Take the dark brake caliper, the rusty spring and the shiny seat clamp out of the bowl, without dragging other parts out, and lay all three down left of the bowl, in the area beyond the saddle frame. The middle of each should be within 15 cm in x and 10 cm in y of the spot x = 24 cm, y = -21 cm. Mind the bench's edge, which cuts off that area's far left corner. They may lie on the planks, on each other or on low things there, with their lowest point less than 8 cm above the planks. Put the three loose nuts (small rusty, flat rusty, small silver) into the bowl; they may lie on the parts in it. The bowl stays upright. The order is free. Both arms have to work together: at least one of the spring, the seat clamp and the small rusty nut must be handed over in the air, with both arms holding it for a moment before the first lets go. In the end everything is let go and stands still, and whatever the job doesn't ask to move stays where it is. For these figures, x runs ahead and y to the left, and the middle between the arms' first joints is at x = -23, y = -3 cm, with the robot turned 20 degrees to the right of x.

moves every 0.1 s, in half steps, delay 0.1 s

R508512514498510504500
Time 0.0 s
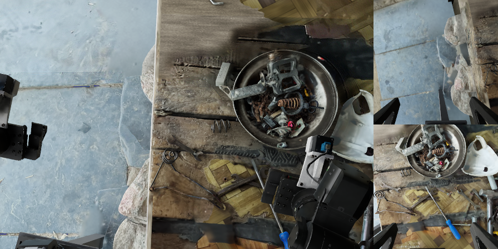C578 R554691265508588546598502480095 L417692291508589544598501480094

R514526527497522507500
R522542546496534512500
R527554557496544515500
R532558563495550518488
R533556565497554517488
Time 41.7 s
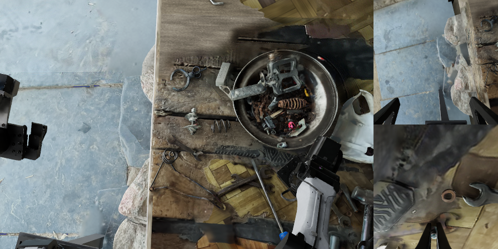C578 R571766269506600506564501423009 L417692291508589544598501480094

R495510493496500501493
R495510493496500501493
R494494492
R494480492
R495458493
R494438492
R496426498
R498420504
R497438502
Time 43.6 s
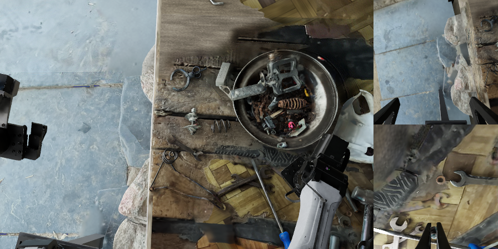C578 R571755267506600505563500422009 L417692291508589544598501480094

hold
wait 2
R494476519502508503493
R490454534502520503493
R486448561503528505493
R480464570500532507493
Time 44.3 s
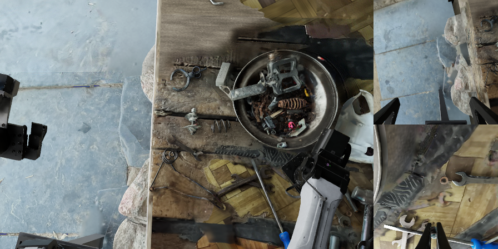C578 R570749271507599507559502420009 L417692291508589544598501480094

R476488568495536511493
R480510541489530512493
R481514543491532511493
R483514553494534512493
R482514571495536511493
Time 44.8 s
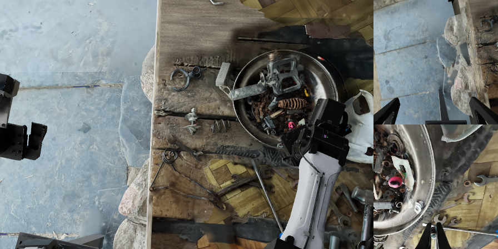C578 R567742286506599510544506411009 L417692291508589544598501480094

R485518555494528509493
R483530553494530509493
R486536549491530509493
R487540558493530507493
R487542551493526507493
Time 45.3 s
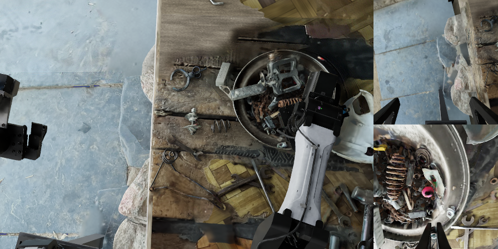C578 R564742300504599511528510405009 L417692291508589544598501480094

R491550526493520507493
R496554508492514506493
R499556498492510503493
R502558499492508503493
R502562499492504503493
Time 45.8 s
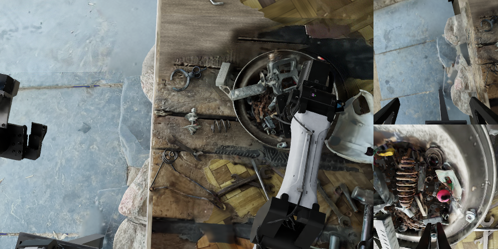C578 R563745306503599511518510402009 L417692291508589544598501480094

R501560502492504503493
R500560500494502502493
R499554498494502502493
R500550497494500502493
R500544500494500502493
